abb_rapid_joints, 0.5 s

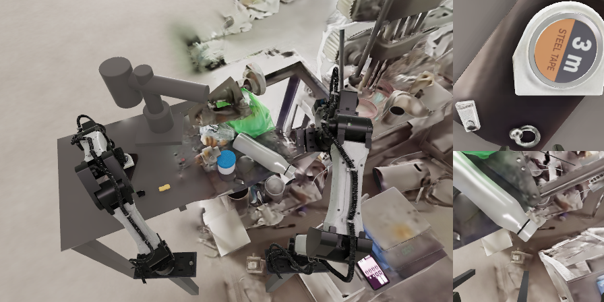R joints -13 76 99 -84 -7 -12, 272 -265 312, 49 2 -87, 1 -100 -1, 94. L joints 32 116 92 -59 1 6, 355 440 71, 12 5 -99, 42 -91 0, 29. Camera -179 1 950, 56 0 -83, -3 -100 -2
T_ROB_R: MoveAbsJ [-12.8,76.2,98.5,-84.2,-7.1,-11.7], vmax, fine, tool0;
T_ROB_R: g_MoveTo 94.0;
T_ROB_L: MoveAbsJ [31.7,116.0,92.1,-58.6,0.8,6.4], vmax, fine, tool0;
T_ROB_L: g_MoveTo 28.7;

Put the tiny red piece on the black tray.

T_ROB_L: MoveAbsJ [9.2,112.2,90.4,-57.5,-0.3,0.6], vmax, fine, tool0;
T_ROB_L: g_MoveTo 47.7;
